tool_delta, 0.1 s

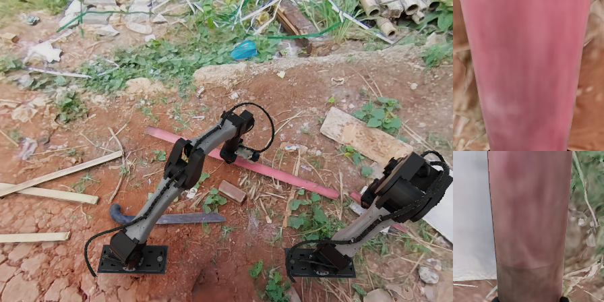R 512 966 325, -1 100 -4, -68 -4 -73, 37. L 10 996 530, -5 100 -2, -37 -3 -93, 43. Camera 1044, -1 87 49, 100 1 0

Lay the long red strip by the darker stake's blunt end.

R500493485504500500463 L503488463508503499457
